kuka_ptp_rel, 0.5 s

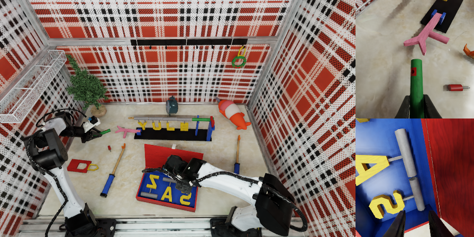R joints 57 81 53 -52 11 -10, 173 -99 89, 26 4 -96, 88 -42 22, 31. L joints 25 131 100 -55 47 87, 458 385 63, 37 -63 -68, -89 -46 -4, 18. Camera -124 -61 882, 65 -1 -76, -1 -100 0

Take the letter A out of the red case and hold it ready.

R: PTP_REL {A1 0.09, A2 6.37, A3 1.61, A4 3.35, A5 -0.42, A6 -7.03}
R: GRIP(30.5)
L: PTP_REL {A1 0.02, A2 1.66, A3 -2.20, A4 3.86, A5 0.18, A6 0.13}
L: GRIP(14.5)
